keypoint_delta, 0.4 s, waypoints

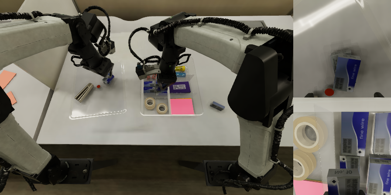R 63 475 274, -9 97 -21, -1 21 98, 28. L -192 469 335, 6 99 11, 89 -1 -45, 62. Camera 548, -1 91 42, 100 1 0

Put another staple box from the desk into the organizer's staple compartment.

R511526499497505518496498490 L505547507502500493494500497
